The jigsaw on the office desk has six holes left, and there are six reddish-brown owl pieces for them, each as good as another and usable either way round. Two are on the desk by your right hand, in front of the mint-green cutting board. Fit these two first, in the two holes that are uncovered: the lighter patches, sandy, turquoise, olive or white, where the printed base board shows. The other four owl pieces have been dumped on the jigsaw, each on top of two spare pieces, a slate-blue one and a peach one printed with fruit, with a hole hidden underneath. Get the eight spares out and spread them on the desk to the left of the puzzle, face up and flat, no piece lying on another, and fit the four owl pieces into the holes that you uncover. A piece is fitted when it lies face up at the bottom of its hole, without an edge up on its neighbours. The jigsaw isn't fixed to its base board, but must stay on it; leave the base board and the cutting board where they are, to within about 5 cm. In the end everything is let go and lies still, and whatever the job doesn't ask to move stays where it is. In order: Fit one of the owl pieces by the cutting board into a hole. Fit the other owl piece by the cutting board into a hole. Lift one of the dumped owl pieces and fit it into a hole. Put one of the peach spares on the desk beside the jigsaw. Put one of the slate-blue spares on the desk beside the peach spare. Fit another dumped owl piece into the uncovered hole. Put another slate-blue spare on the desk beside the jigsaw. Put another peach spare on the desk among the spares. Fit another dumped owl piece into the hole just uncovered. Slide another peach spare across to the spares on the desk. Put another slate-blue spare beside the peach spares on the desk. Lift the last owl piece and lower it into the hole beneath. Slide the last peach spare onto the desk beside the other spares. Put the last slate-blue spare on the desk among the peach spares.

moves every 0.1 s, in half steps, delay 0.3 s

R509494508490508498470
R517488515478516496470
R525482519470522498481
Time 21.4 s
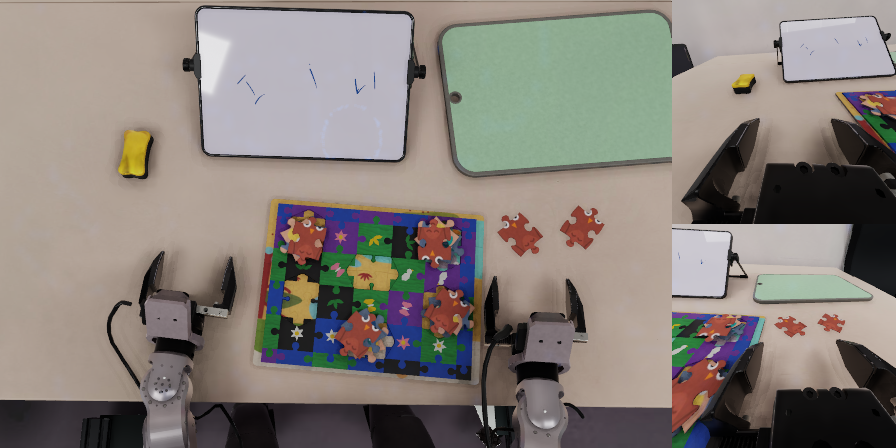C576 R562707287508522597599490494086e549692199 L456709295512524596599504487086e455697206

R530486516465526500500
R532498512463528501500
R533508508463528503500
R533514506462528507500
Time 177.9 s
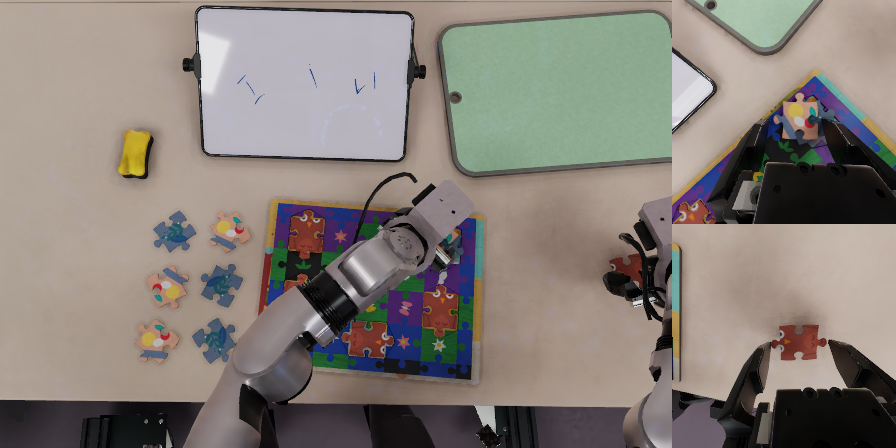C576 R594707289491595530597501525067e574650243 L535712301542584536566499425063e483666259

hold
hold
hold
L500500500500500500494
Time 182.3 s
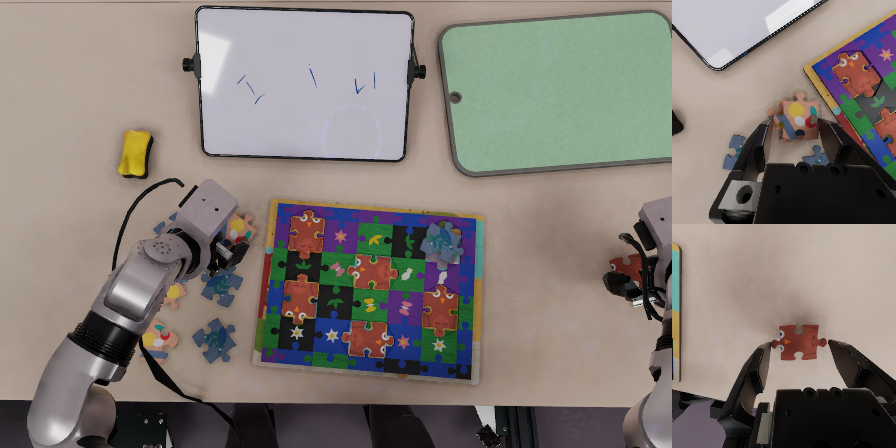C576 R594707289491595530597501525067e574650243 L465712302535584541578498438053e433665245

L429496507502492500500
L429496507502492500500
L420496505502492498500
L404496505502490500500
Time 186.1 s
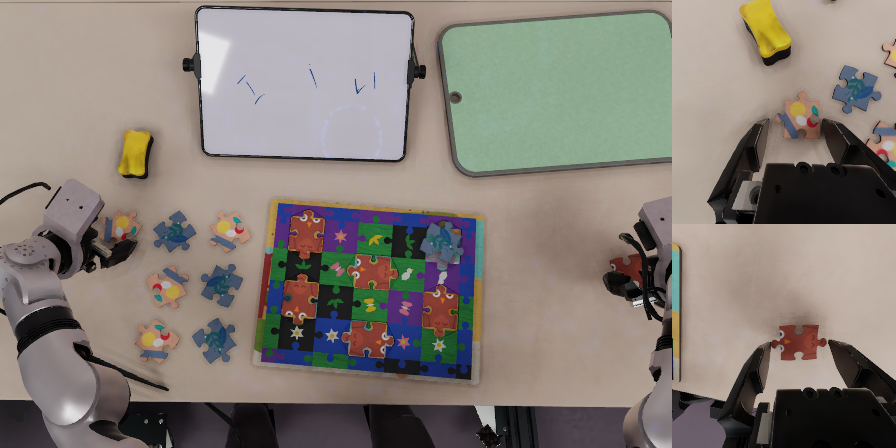C576 R594707289491595530597501525067e574650243 L426715304530584545585498447062e436663249

L621446496501500494500
L620464500501500492500
L592474499
L583478501503496496500
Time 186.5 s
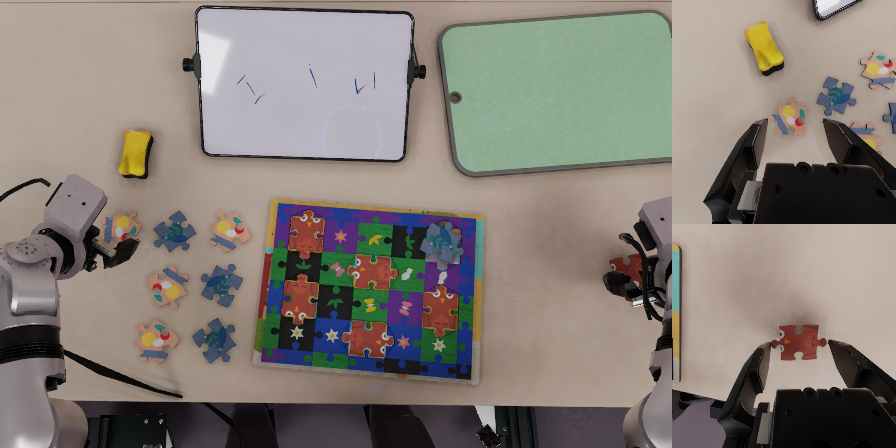C576 R594707289491595530597501525067e574650243 L432707303527585545586500448066e429660241

L583486501505496497500
L583490501503496496500
L581490501505496497500
L581490501505494497500
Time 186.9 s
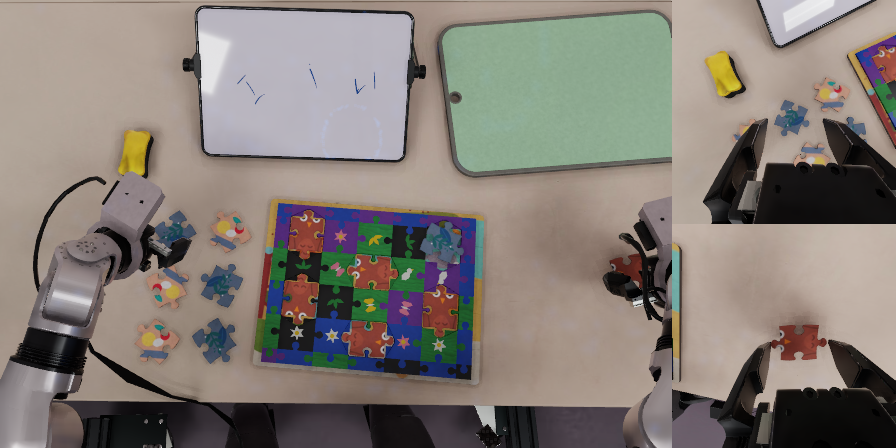C576 R594707289491595530597501525067e574650243 L449705302528585544586499449066e429660240

L579486502505496497500
L577488500503496496500
L577490500505496497500
L577486502505496495500
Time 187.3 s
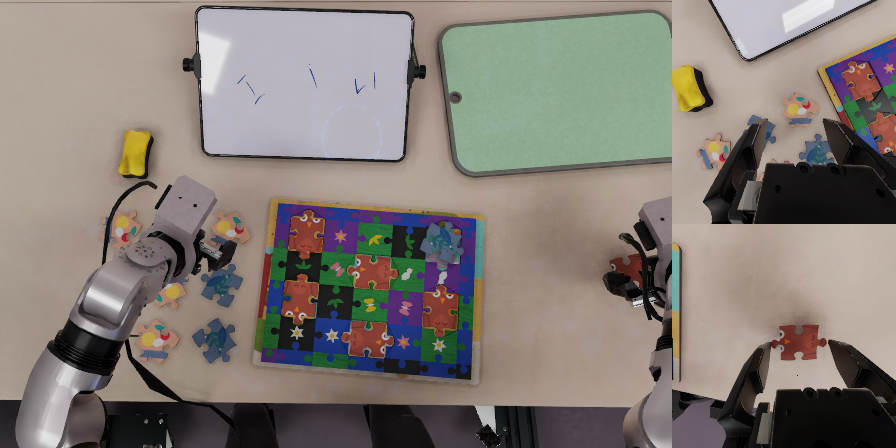C576 R594707289491595530597501525067e574650243 L463705301527585545587499450066e432665244

L577486502505494497500
L577490502503494496500
L575490504503494496500
L573492503503494496500
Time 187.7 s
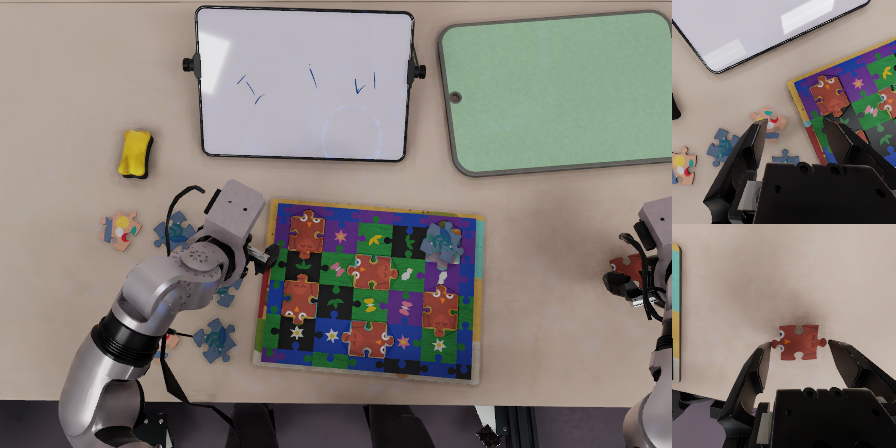C576 R594707289491595530597501525067e574650243 L477706300526585546588499452066e439671248

L577494502503494496500e547508521
L577494500503496496500e547506519
L577496500503494496500
L584498497501496496500
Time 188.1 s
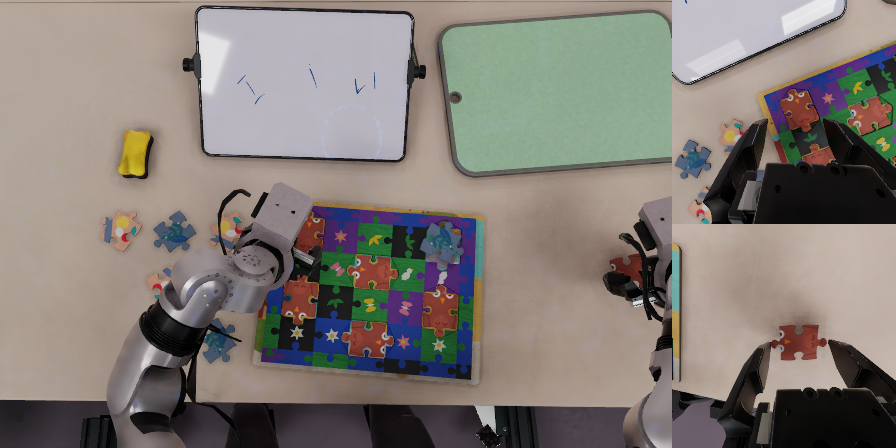C576 R594707289491595530597501525067e574650243 L490706300525585547589499454066e449675252

L577496500503494496500
L577498500501494496500
L579500502502494498500
L575498504502494498500
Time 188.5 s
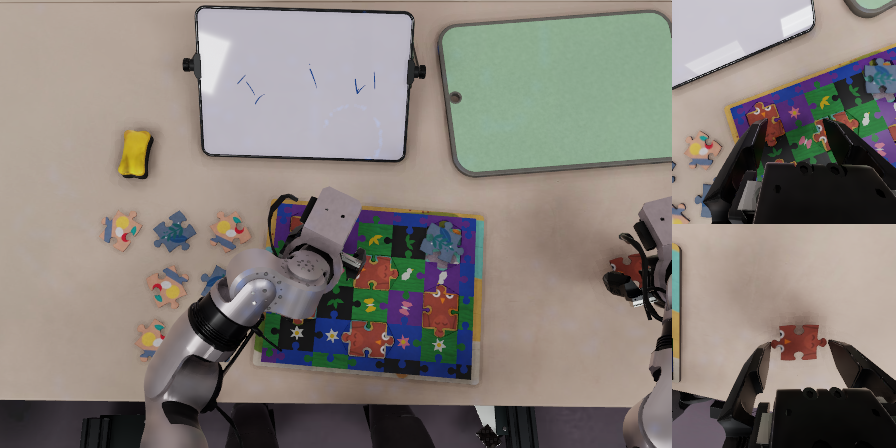C576 R594707289491595530597501525067e574650243 L504707299525584548589499455066e459677255

L575500504502494498500
L575502504502494498500
L573502503502494498500
L548500503
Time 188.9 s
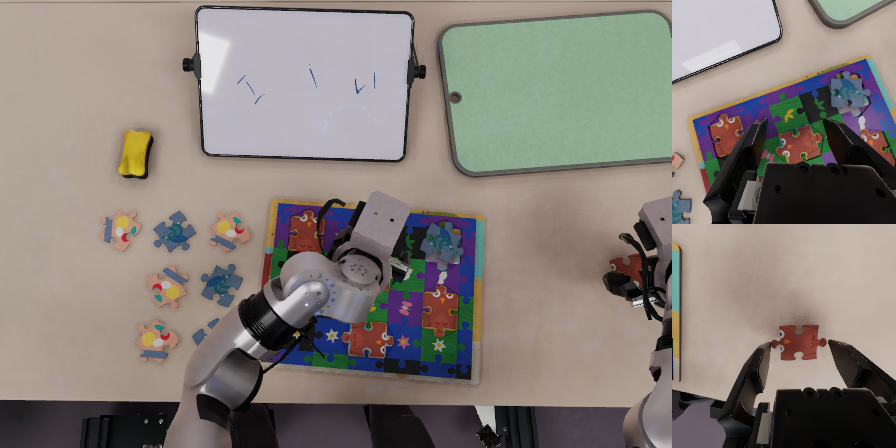C576 R594707289491595530597501525067e574650243 L518708298524585548590498457066e469676256

L540500503
L538500503
L545500500
L535500500502498498500
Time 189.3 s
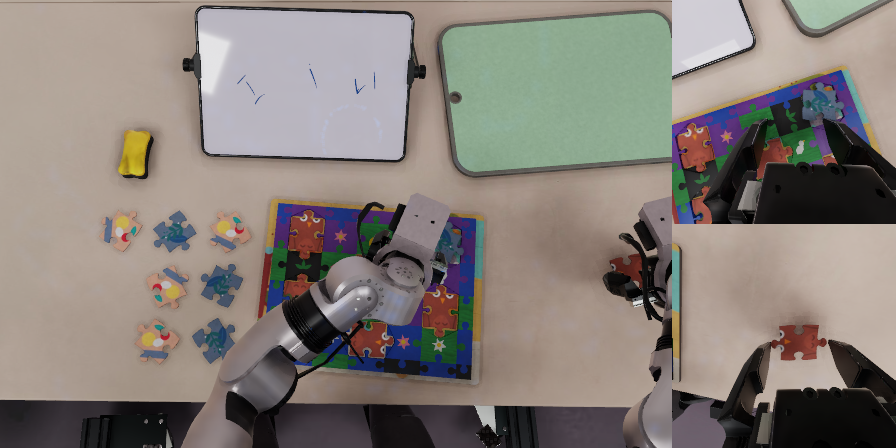C576 R594707289491595530597501525067e574650243 L528709298523585548591499459066e479674256

L530498502
L526496501
L526496501
L526496501
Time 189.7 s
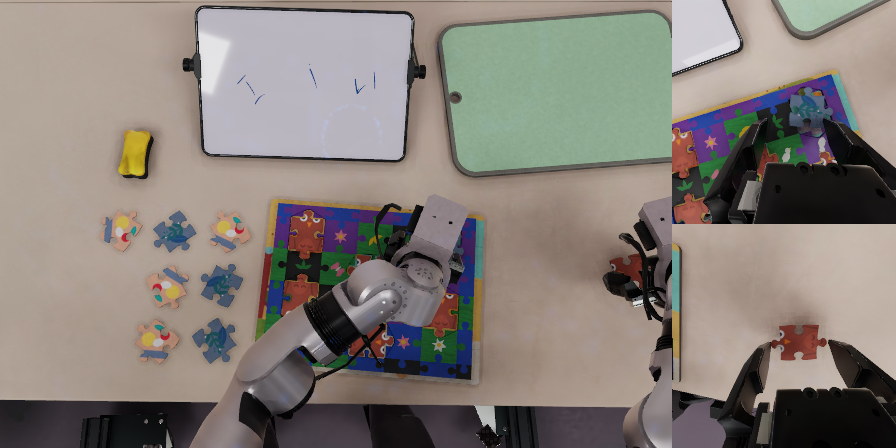C576 R594707289491595530597501525067e574650243 L534710298522585549592499460066e483672256

L526496501
L522496500503498496500
L516494499
L512492500
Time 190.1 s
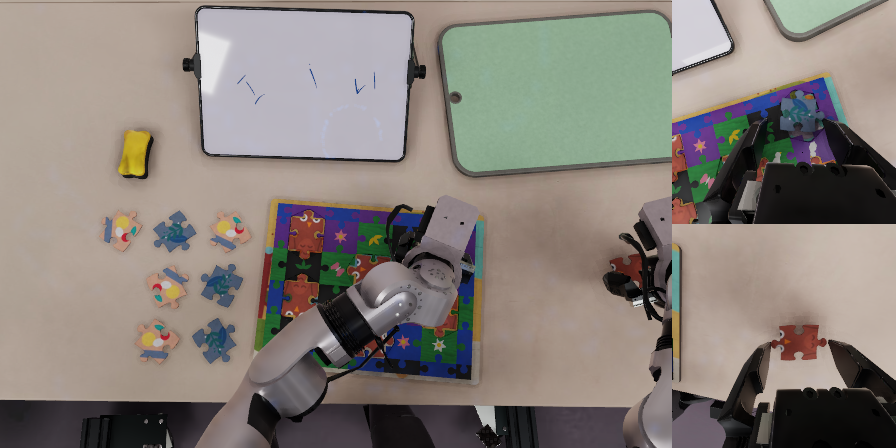C576 R594707289491595530597501525067e574650243 L537711298521585549592500461066e487670255

L510492500
L510492500
L510492500
L508492499
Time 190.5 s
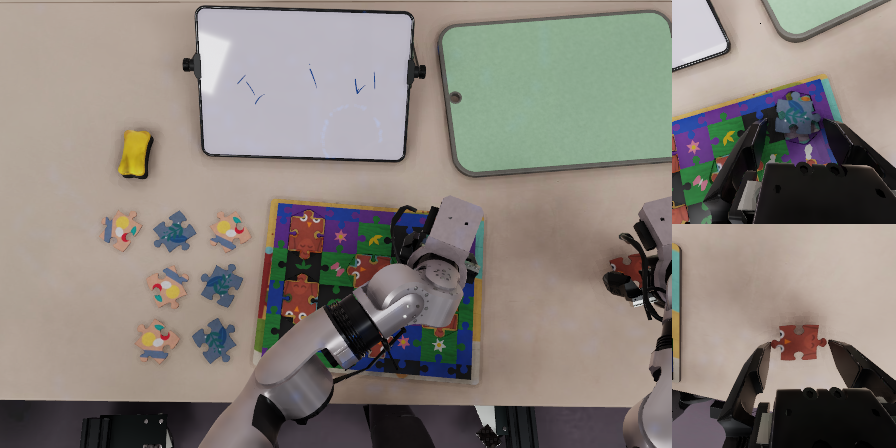C576 R594707289491595530597501525067e574650243 L538711298521584549592499462066e488669255

L504494501
L504496501
L504496501
L502498500
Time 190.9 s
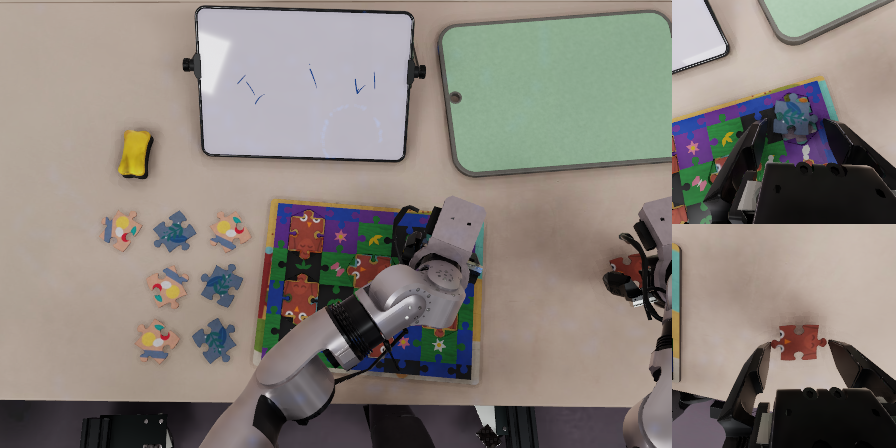C576 R594707289491595530597501525067e574650243 L539711298522584550592499461066e489669255

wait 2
L498506500500504500500
L498512502500506500500
L498516500500508502500
L498518500500506502500
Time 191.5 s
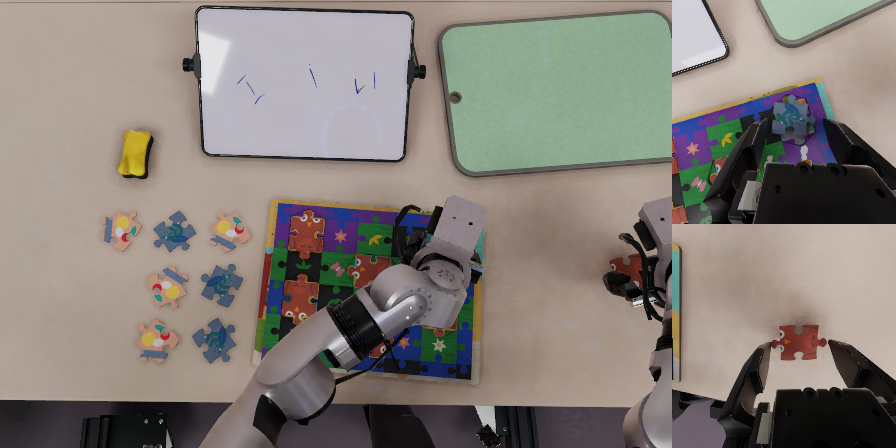C576 R594707289491595530597501525067e574650243 L539710298523584550592498461066e489669255

L496516499
L496514501
L496512501
L496510501
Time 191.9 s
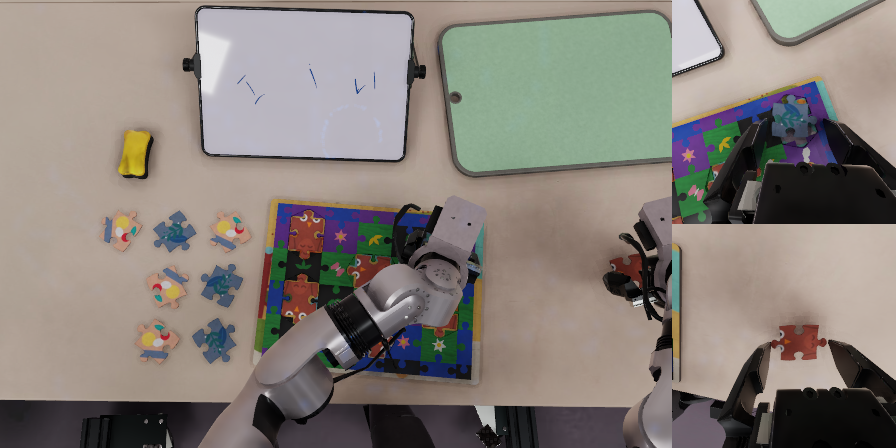C576 R594707289491595530597501525067e574650243 L539712298525583549591498458066e488669255

L496508499
L498506498
L498506498
L498504498
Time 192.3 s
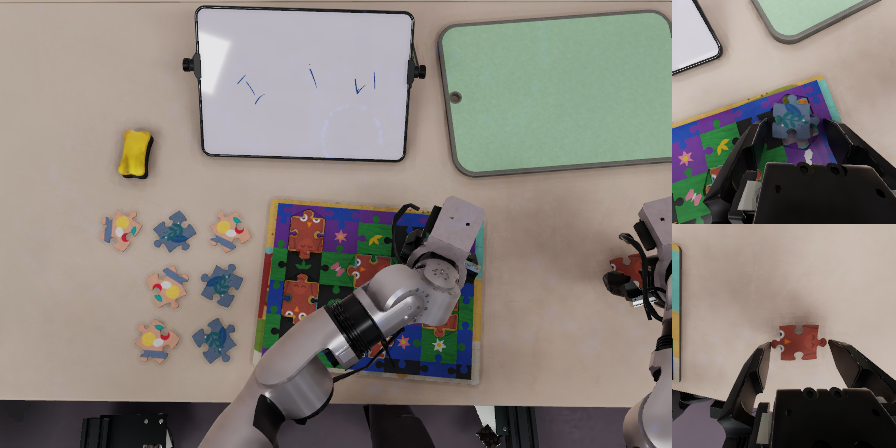C576 R594707289491595530597501525067e574650243 L539713299525583549590498457066e488669255

hold
hold
hold
hold
L500500498500502500494
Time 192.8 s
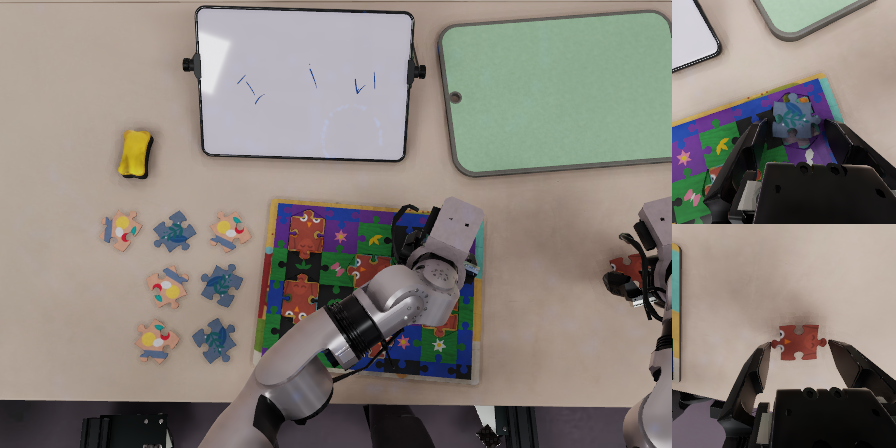C576 R594707289491595530597501525067e574650243 L539713298524584549591499457066e488670255

L500500500500502500494
L500500500500500500487
L498500500500500500487
L498500500500500500487
L500500500498500500487
L500500500500500500494
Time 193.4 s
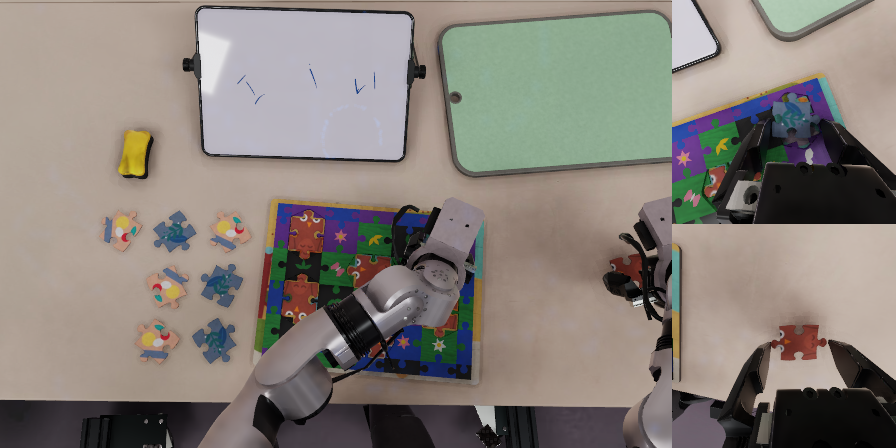C576 R594707289491595530597501525067e574650243 L539713298525583549590499457057e488670255

L500500500500500502494
L500500500500500500494
L500500500500500500504
hold
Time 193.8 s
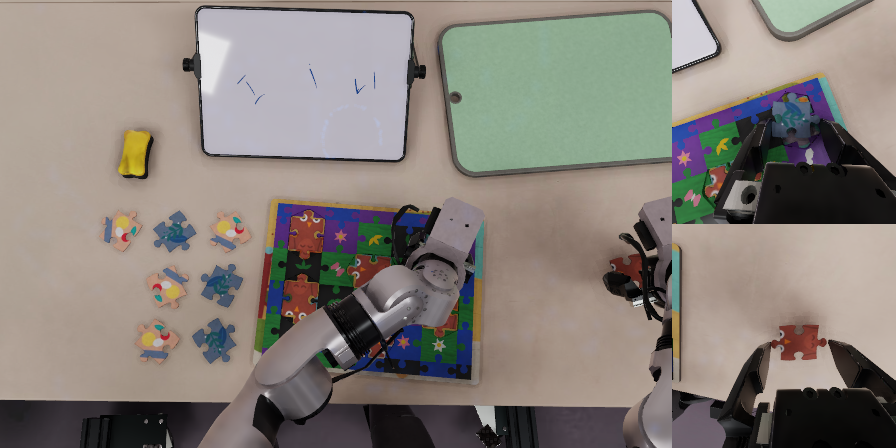C576 R594707289491595530597501525067e574650243 L539713298525583549590499457056e488670255

hold
L500486500
L500470500
L474466497
L446470494500498498500
L429474489
L460476486
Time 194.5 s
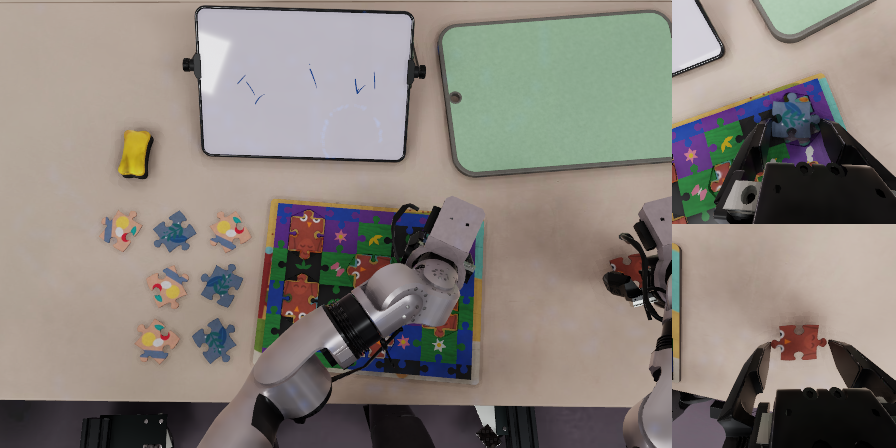C576 R594707289491595530597501525067e574650243 L538711298524584549590500457056e487670255

L459480488501500496500
L445490488
L425494488501496496500
L455490492
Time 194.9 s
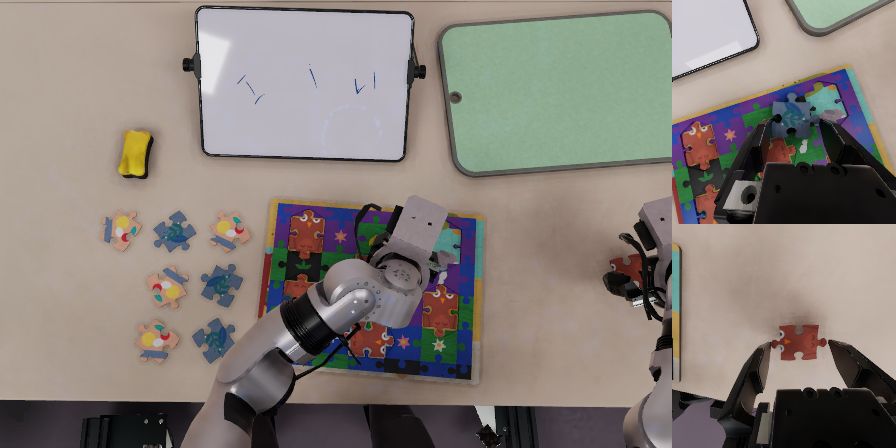C576 R594707289491595530597501525067e574650243 L527709297522584549591500459056e476676256

L457488492
L445492492501500496500
L423496490500496498500e452524475
L455492492e475518481
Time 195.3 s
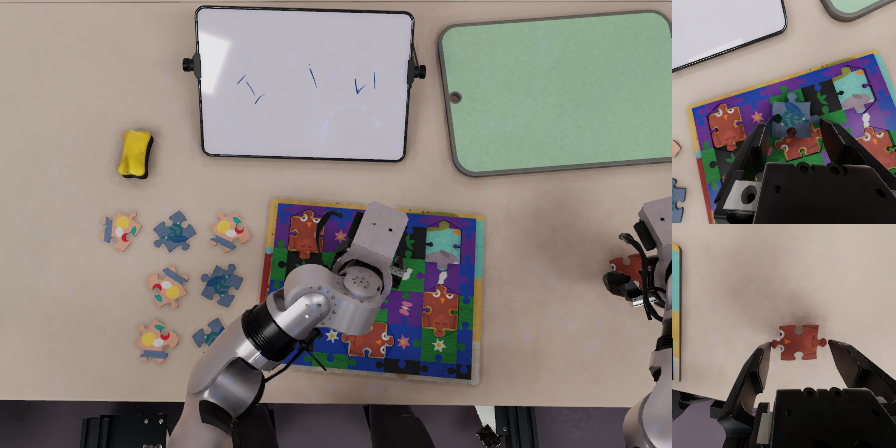C576 R594707289491595530597501525067e574650243 L515709296522584550592500461056e468680253

R481502503500490500500 L454490494
R464502508500480500500 L438492495502498498500
R450502509500472500500 L421498489500496498500
R462500509500480502500 L453494491
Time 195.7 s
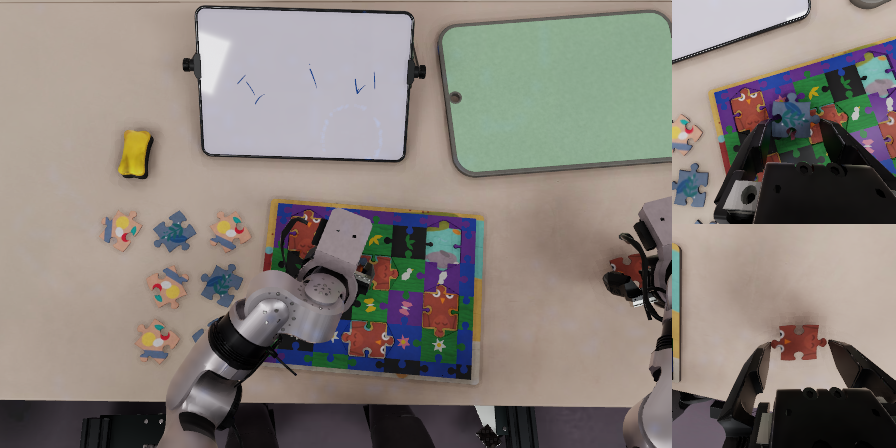C576 R594707289491595530597501526067e574650242 L505709294522584550592499462056e460683250

R462500509502480500500 L452494493
R457500510502476500500 L443496491501498496500
R447500513502470500500 L418498491
R461500511502480502500 L450494495e453486479
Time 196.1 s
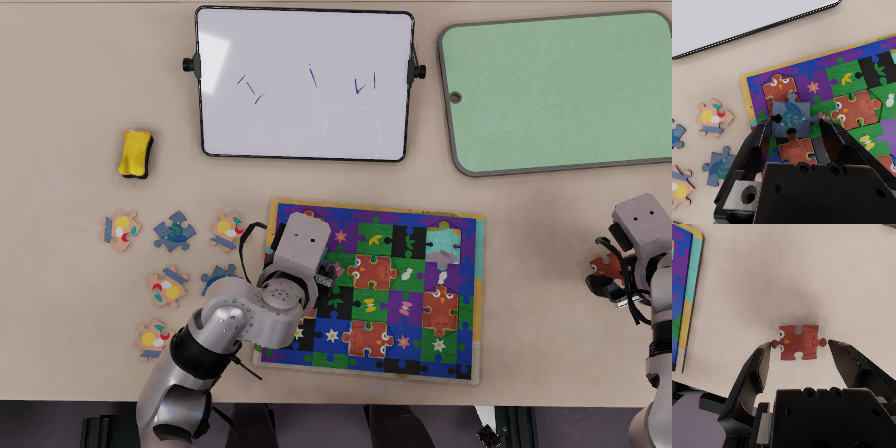C576 R588708289487595528593501538067e574649241 L493709293520584550593500463056e452684246

R463498512502480500500 L448494496503496496500e451480479
R459498511502476500500 L438498495
R449500513502468500500 L422500492500494498500
R464500510500478498500 L447494498
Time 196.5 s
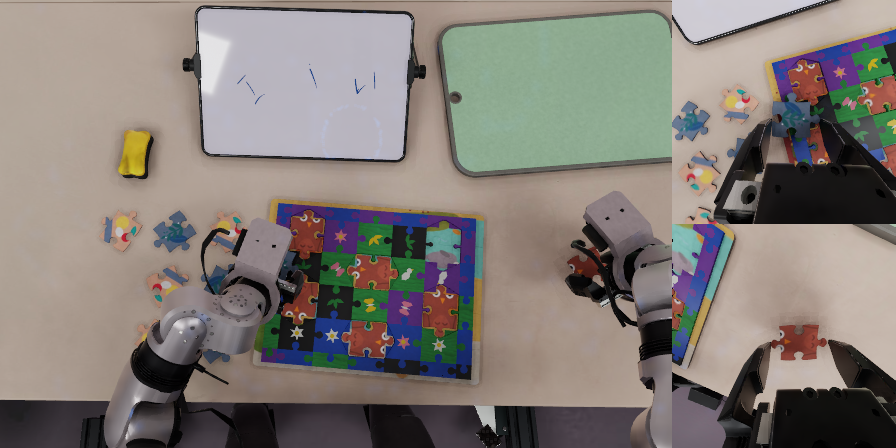C576 R581708290483595526587502549067e575649241 L482709291520584550593499464056e444683242

R461500511500478498500 L443494498
R457500510500474500500 L434496496502496498500
R449500511502470500500 L409498495504492501500e448458454
R464500510502478500500 L441492501504494499500e461464468
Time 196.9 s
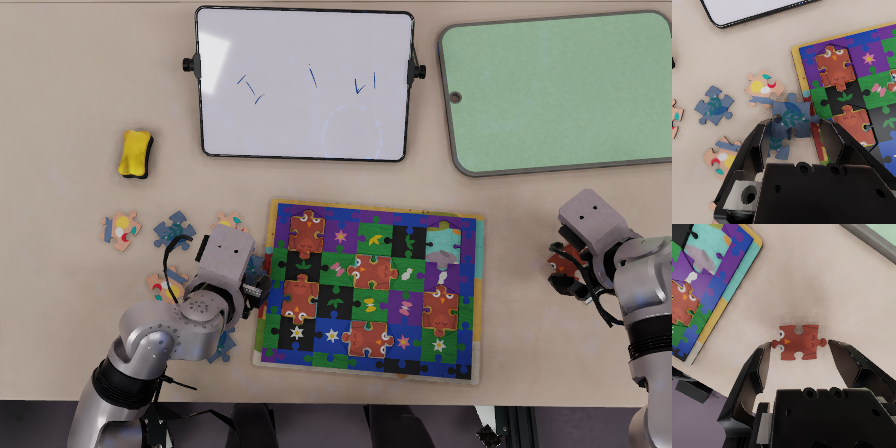C576 R574708292479595524579502561067e574649242 L472710289520584550594498465056e436679237

R461498511502478500500 L440492503506494499500
R455500512502474500500 L442498497
R449498513502468500500 L409498497504492503500
R462498509502478500500 L438490507506494501500
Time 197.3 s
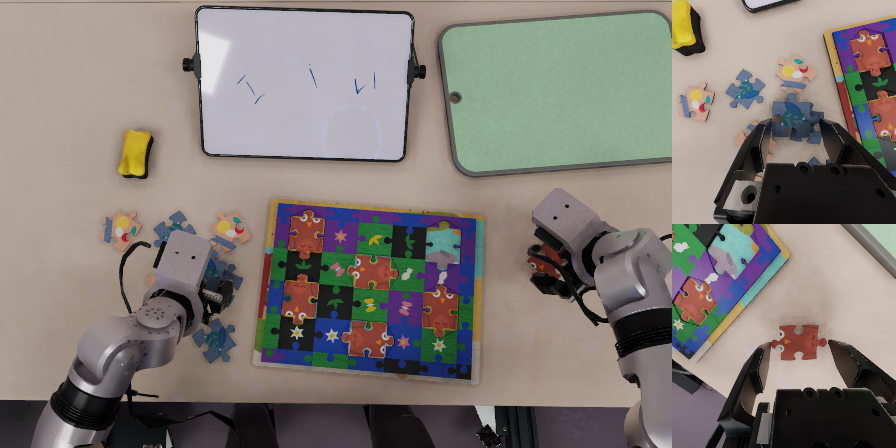C576 R567709292476595521571502571067e573649243 L461710288519585550595498467056e429674230

R461498511502478498500 L436490506506494499500
R455498512502474500500 L427492501504494499500
R447500513502468500500 L403494498504492503500
R464498510502478500500 L434490506506494501500
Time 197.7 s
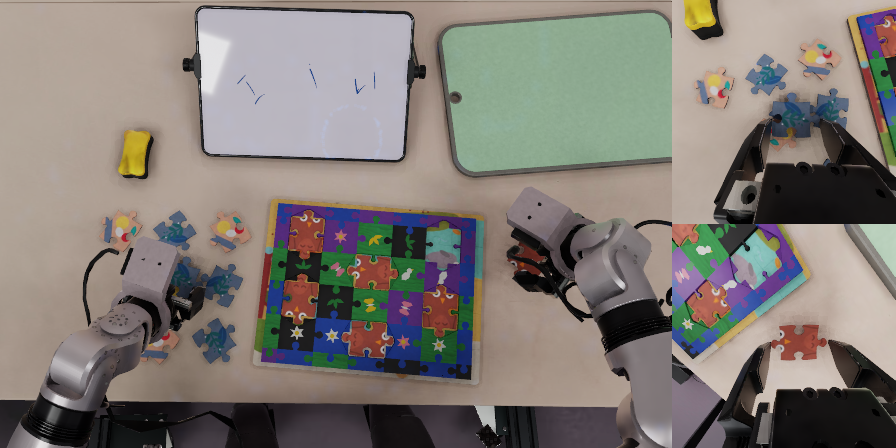C576 R561709294473595517561502580067e572649245 L451711286519585549595497468056e425669225

R464498510502478500500 L432490506508494503500
R455498512502474500500 L423494500506494501500
R446498514502470500500 L405496499506492503500
R463496512502478498500 L428492503506494503500
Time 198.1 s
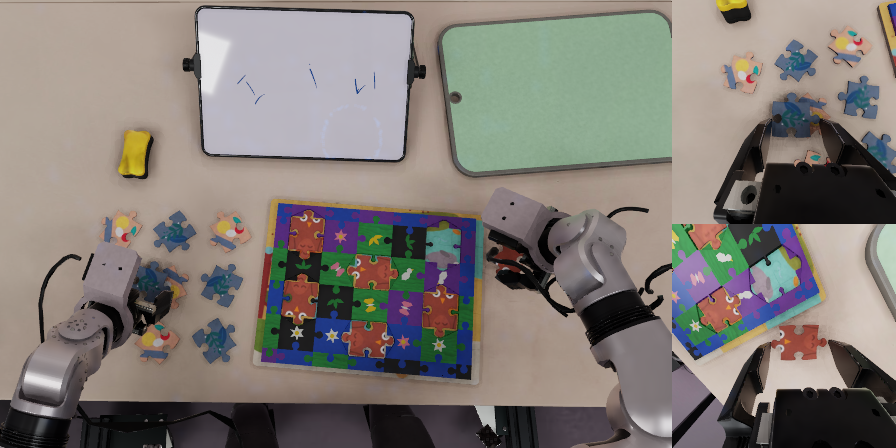C576 R554710294471595513549503587067e570650248 L440712285519585549595496470056e423665221

R463498512504476499500 L457498504505496505500
R457498512504472501500 L477504502503496505500
R448498515504470501500 L484510501
R467496512502482500500 L486506501
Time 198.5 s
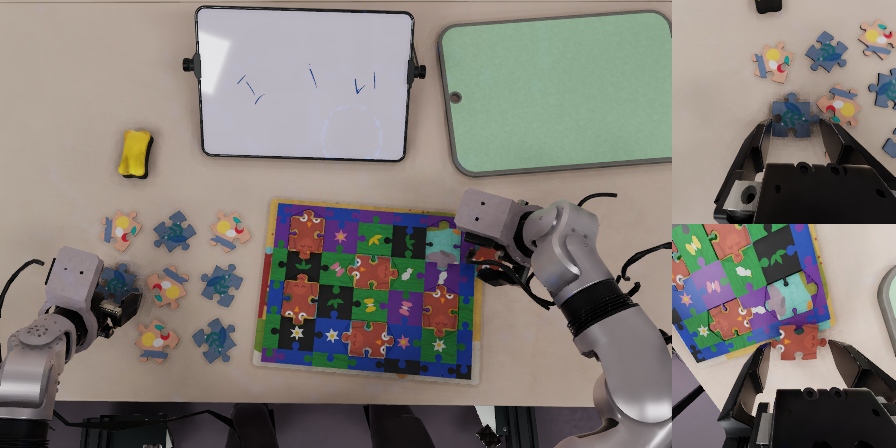C576 R547710295469595509536503593067e567651251 L429712284518584551596496472056e422663219

R474496509502484500500 L484502501
R474498509502486500500 L484498501
R472498511504484501500 L485496503
R474496509504486501500 L485496503
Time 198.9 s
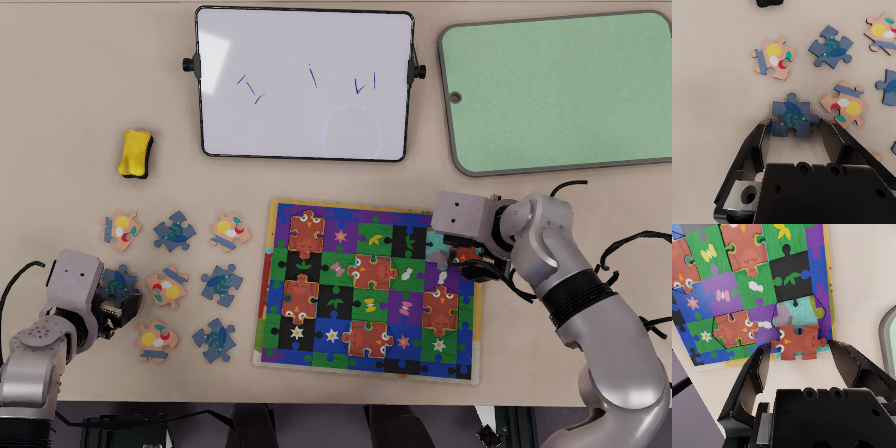C576 R541711296468594505523503597067e564652253 L429715284518584551596496472056e422664219

R478494508504486501500 L486498501
R476494508502486500500 L486498501
R478496510502488500500 L486498501
R480496510502490500500 L486498499
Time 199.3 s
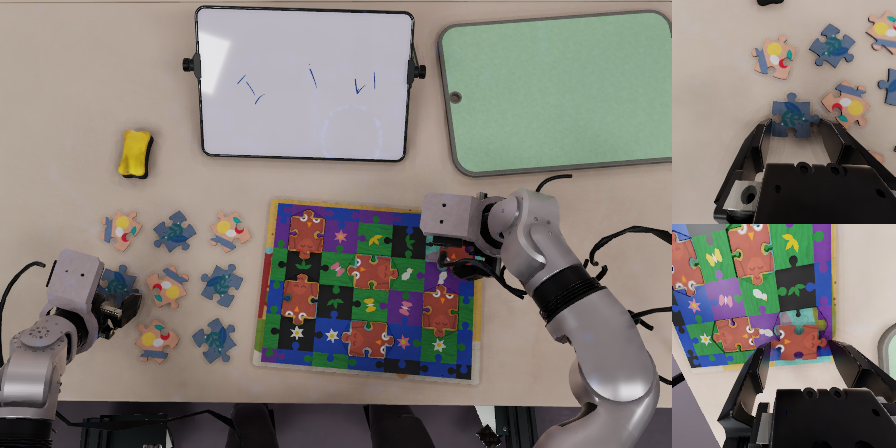C576 R537711297467594503516503599067e563652255 L429715284518584551596496472056e423664219

R486494508504494501500 L486498499
R491492506 L486498499
R493492505 L488498500
R493494505 L490498500
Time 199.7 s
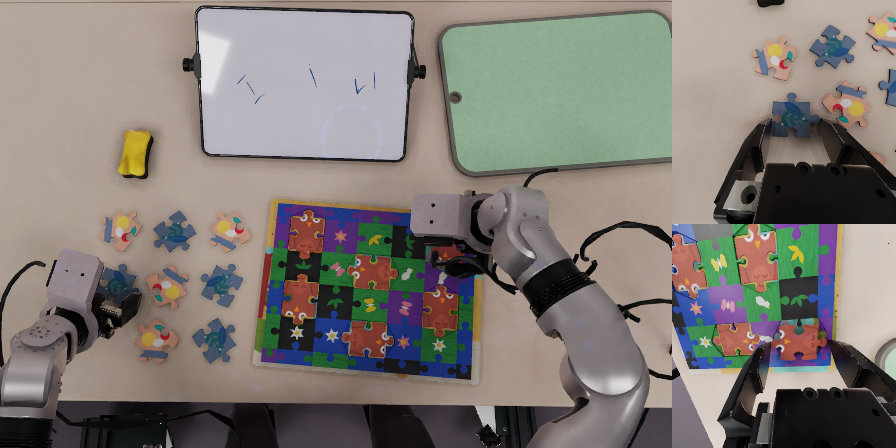C576 R535712297467594500511503599067e561653256 L429715284518584552596496472056e423664219

R493492507 L494498499
R493494507
R493494505
R493496503
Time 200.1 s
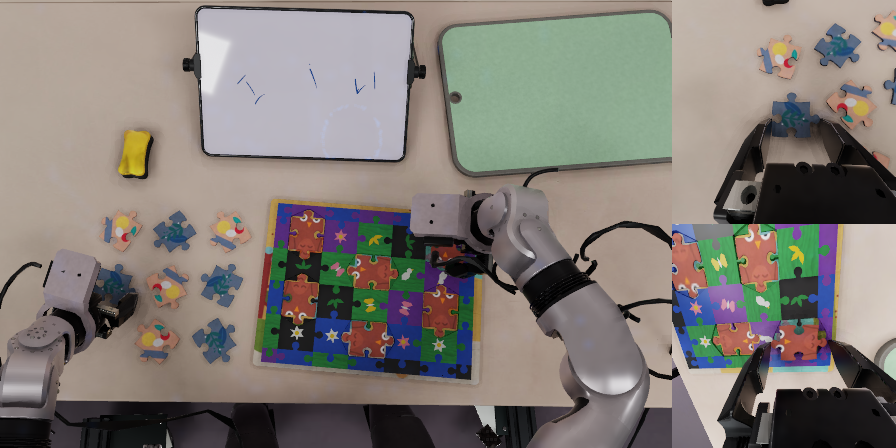C576 R535712297467594501510503599067e561653256 L427715284517584552596497474056e423664219

R495496503
R497498504
hold
hold
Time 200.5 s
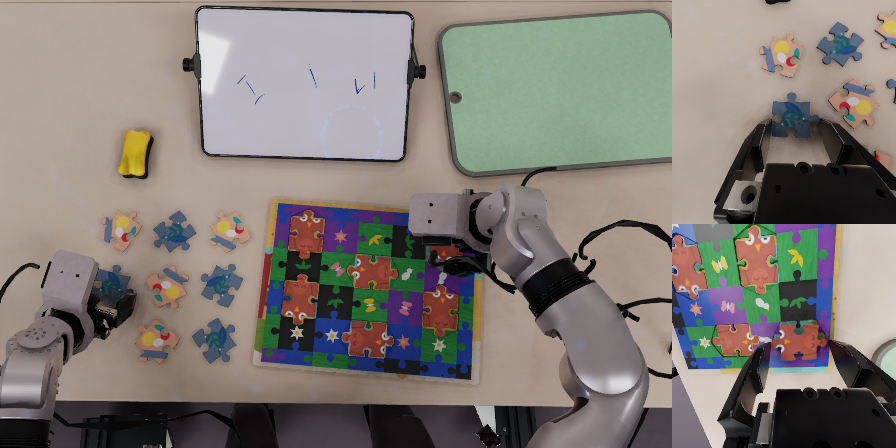C576 R534711298467594501510502599067e561653256 L427715284516584552597498474056e422664219

hold
hold
R500504500500498498500
R500508500
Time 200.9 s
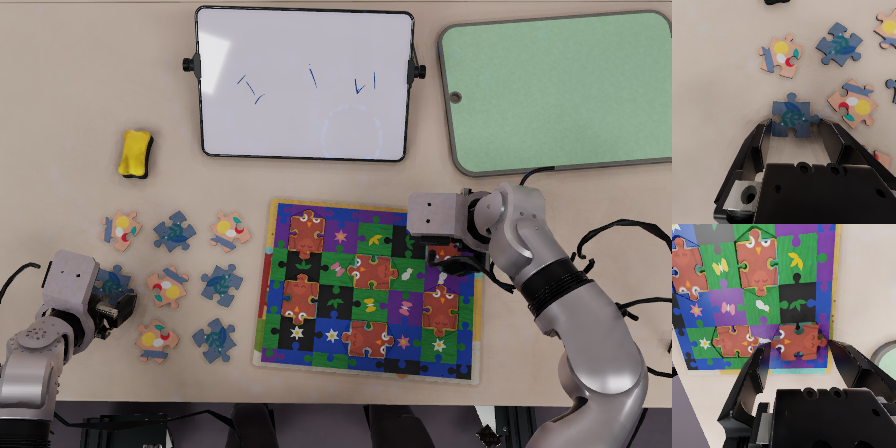C576 R534711298467594501509502600067e560653256 L427715284516584552596498474056e422664219

R500510500
R502514500500498498500
R504514499
R505514497
R505512497
R505512495
